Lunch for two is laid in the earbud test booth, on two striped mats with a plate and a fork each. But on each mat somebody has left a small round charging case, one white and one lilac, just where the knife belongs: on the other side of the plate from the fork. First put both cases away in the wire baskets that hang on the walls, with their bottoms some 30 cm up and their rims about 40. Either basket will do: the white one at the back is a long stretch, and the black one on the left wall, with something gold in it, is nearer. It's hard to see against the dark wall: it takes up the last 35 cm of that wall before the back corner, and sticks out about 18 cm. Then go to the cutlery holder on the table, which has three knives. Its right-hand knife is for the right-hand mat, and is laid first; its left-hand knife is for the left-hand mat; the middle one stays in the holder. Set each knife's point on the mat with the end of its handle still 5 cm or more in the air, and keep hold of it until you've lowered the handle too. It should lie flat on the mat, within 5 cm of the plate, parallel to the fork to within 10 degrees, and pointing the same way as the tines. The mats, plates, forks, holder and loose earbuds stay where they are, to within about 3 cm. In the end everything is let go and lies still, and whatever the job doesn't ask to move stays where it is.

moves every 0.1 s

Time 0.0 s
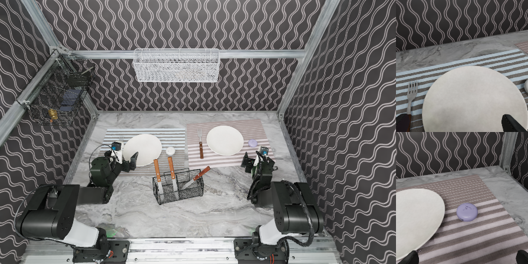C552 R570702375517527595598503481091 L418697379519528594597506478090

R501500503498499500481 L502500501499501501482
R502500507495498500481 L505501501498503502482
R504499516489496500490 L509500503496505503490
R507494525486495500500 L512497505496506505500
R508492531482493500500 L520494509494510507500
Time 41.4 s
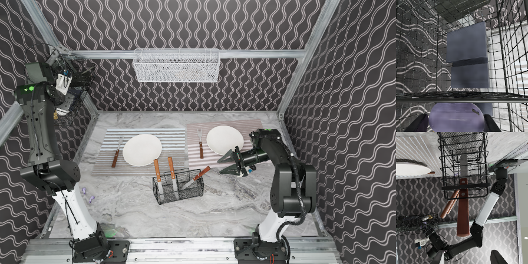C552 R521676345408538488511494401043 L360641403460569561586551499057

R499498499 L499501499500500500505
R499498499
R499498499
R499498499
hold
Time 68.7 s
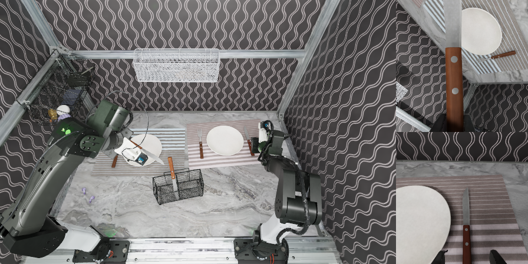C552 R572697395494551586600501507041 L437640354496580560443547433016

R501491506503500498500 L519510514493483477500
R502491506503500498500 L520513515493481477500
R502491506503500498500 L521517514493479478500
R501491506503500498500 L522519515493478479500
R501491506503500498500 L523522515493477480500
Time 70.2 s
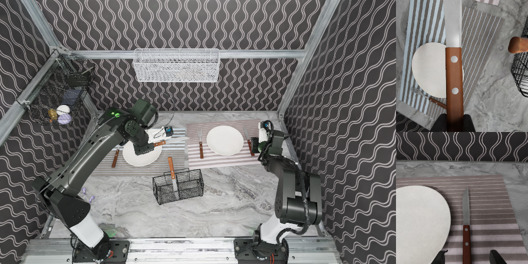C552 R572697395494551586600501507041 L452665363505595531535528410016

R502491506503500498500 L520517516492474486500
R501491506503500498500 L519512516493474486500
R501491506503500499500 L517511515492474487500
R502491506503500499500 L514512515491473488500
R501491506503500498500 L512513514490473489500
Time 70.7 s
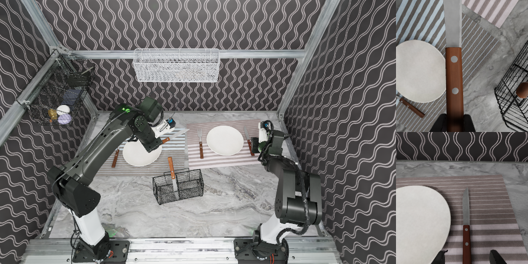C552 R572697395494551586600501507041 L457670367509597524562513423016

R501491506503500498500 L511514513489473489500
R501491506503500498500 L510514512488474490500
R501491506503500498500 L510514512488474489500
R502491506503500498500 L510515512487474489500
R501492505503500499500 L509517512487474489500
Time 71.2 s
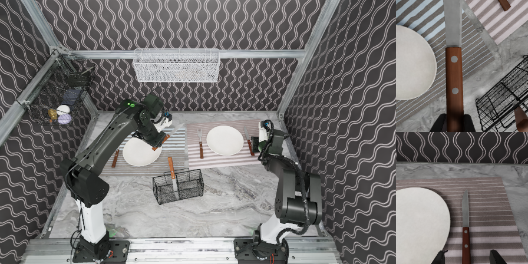C552 R572696396494550586600500507041 L459674371514598515584496445016

R501494504 L510517513487475488500
R501496503 L509519514487475488500
R501496503 L510519515487476487500
R501496503 L510520517487476486500
R501496503 L511520519487477485500
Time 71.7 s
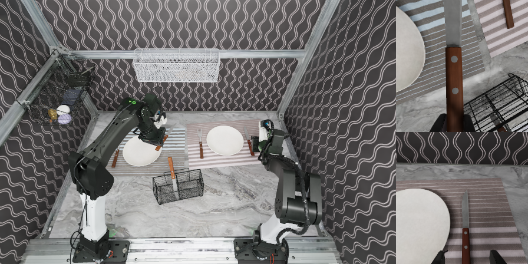C552 R573695396494550587600500507041 L459680374523597506594479474016

R501496502 L511520521488477485500
R500497502 L512520523489478484500
L512521523489478484500
L512523523488478483500
L511528520488480485500
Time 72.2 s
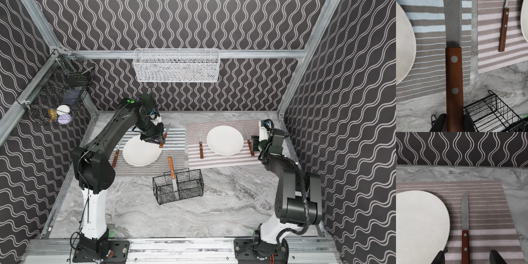C552 R573694397494549587600500507041 L460686382538593503593462503016

L510530516488484488500
L510529512489487490500
L510521510492491492500
L508520506493494495500
L506519505494497496500
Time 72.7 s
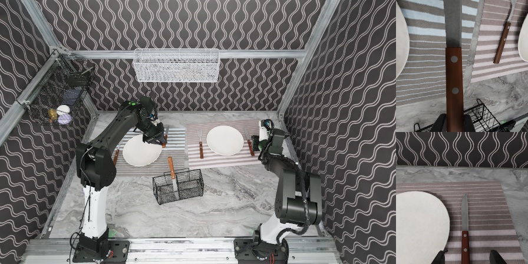C552 R573694397494548587600500507041 L462691385545590501588456518016

L505521503494498497500
L504522503494498498500
L504521503494498498500
L504522502494499498500
L504520502495499498500
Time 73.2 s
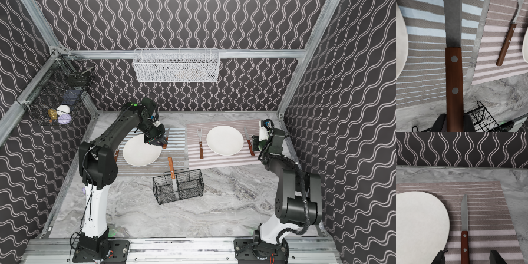C552 R573694397495548587600500506041 L462695385545589498588457521016

L503516501496499498500
L503513501496499498500
L503512501496499498500
L503512501496499498500
L503512501496499498500
L503512501496499498500
L503512501496499498500
L503512501496499498500
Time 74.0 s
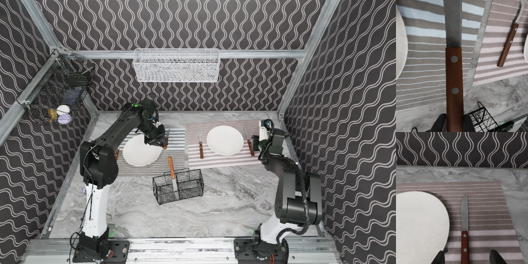C552 R573694397495548587600499507042 L462696385545589497587456521016

L503510501497499499500
L502505501
hold
L501499500
hold
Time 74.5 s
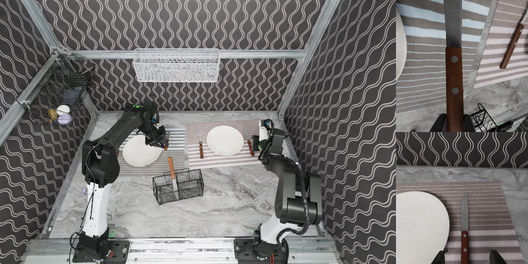C552 R573694397495548587600499507042 L462699386546589495587457523016

hold
hold
hold
hold
hold
L501498500
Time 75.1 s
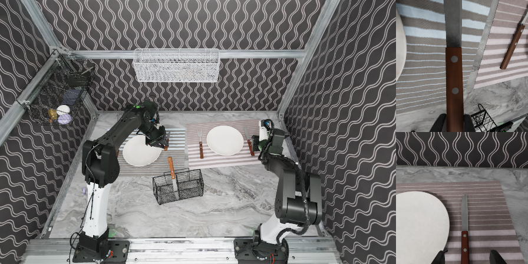C552 R573694397495548587600499507042 L462699385546589495587457523016

L501497500
L501497500
L500503499500501501500
L499509499500502503500
L499514498499503505500
L498519497499504507500
L497523498499504508500
L496526497499505509500
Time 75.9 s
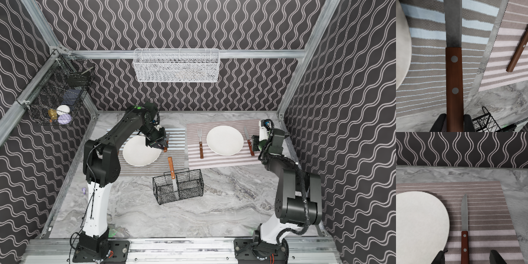C552 R573694397495548587600499507042 L462703385543590494588460524016

L497527495502506511500
L497528494505507513500
L497529494509507515500
L496525495512506516500
L494519499514505516500
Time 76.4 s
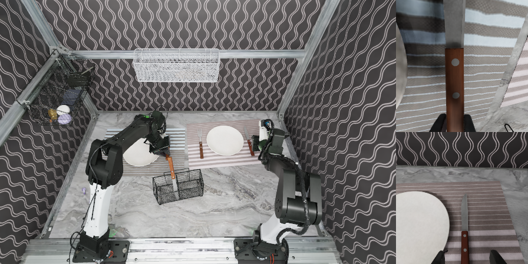C552 R573694397495548587600499507042 L463715382531595496594470514016

L493514502515504515500
L493507503512502512500
L494505504511502511500
L495503504510502510500
L495503502509502510500
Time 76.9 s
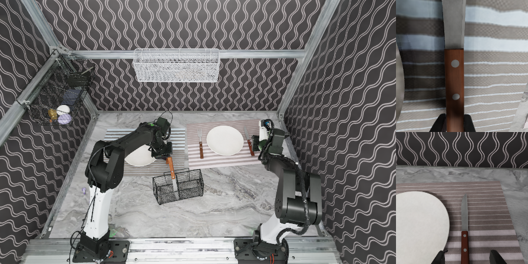C552 R573694397495548587600499507042 L462721381519598505598480508016

L495500502508501508500
L496497502507501507500
L496496502507501506500
L496497501507501506500
L496499501507501506500
